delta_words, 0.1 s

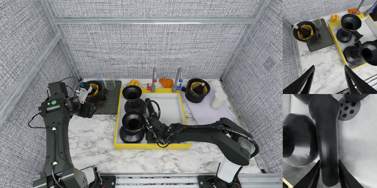R 50 833 367, -35 87 33, 94 32 16, 40. L -257 603 422, 24 77 59, 93 -2 -36, 72. Camera 862, 0 77 64, 100 0 0

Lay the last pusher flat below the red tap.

R left 2 up 3 away 5 tipaway 1 close 40 L open 1
